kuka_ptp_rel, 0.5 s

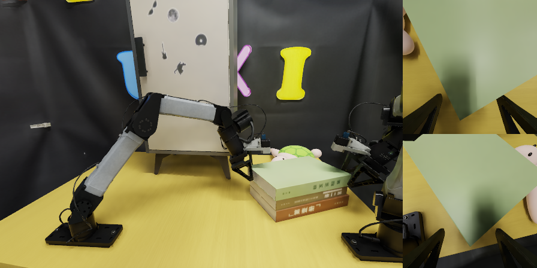R joints -32 74 45 -72 -37 -108, 179 -395 102, 19 59 -79, 95 -31 -1, 89. L joints -60 133 119 -52 18 35, 231 -96 95, -8 -48 -87, -99 15 1, 92. Camera -411 -2 414, 96 12 -26, 11 -99 -5

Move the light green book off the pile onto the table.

R: PTP_REL {A1 0.63, A2 1.13, A3 -1.48, A4 3.36, A5 -0.41, A6 0.82}
R: GRIP(83.2)
L: PTP_REL {A1 -0.16, A2 1.41, A3 0.31, A4 1.00, A5 -0.12, A6 -0.20}
L: GRIP(84.8)
